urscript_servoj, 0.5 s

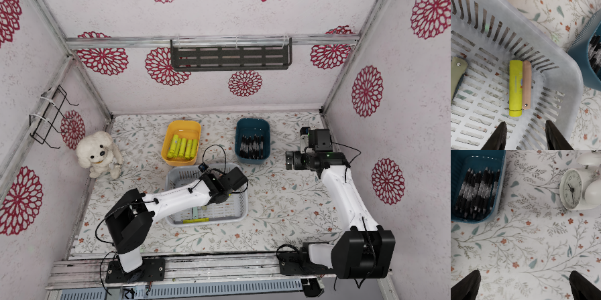R joints 0 75 64 -44 -1 -1, 339 -306 194, 56 0 -83, 1 -100 1, 91. L joints -58 104 77 -39 -25 -91, 282 -11 109, 55 -6 -84, 50 -78 38, 41. Camera -113 1 951, 55 -3 -83, -4 -100 1
servoj([-0.0039, 1.3171, 1.1182, -0.7705, -0.0239, -0.0202]) # right
rq_move(2) # right
servoj([-1.0210, 1.8235, 1.3511, -0.6732, -0.4414, -1.5881]) # left
rq_move(142) # left

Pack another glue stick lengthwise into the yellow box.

rq_move(0) # right
servoj([-0.9808, 1.9588, 1.2657, -0.4379, -0.4237, -1.5312]) # left
rq_move(141) # left
